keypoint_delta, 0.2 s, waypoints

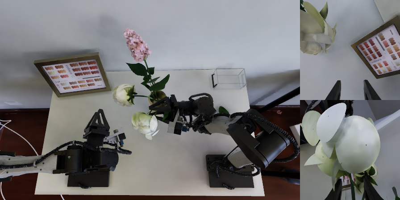R -22 689 185, -98 -13 -12, 4 -85 53, 35. L -222 684 177, 1 11 99, -60 80 -8, 35. Camera 910, -4 95 32, 100 4 0

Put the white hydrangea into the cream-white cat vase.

R501497499499500499501492502 L500500500497503500502496500
